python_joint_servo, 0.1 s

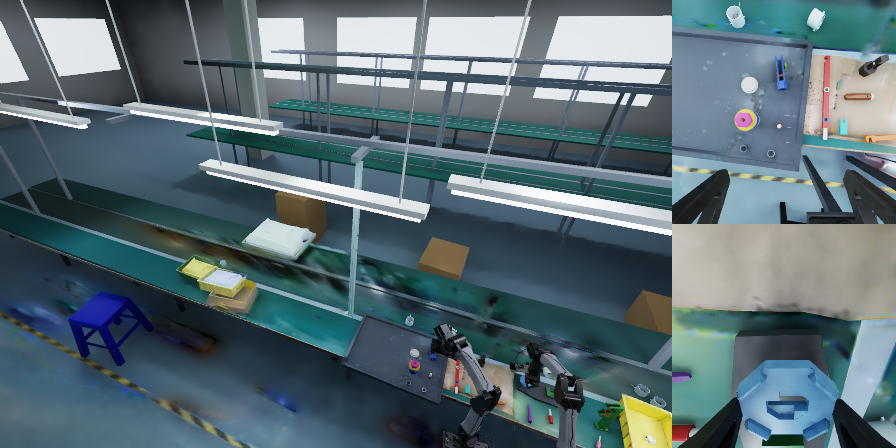R joints 9 128 106 -67 2 -75, 432 -136 56, 1 -3 -100, 99 -11 2, 71. L joints 41 88 111 -88 20 37, 271 367 330, 51 1 -86, 0 -100 -2, 92. Camera -861 589 1754, 80 25 -54, 30 -95 0
right.servo_j([0.150, 2.233, 1.849, -1.165, 0.042, -1.307])
right.gripper.move(0.071)
left.servo_j([0.719, 1.543, 1.940, -1.536, 0.344, 0.653])
left.gripper.move(0.092)

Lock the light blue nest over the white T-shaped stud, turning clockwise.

right.servo_j([0.133, 2.159, 1.781, -1.114, 0.009, -1.335])
right.gripper.move(0.031)
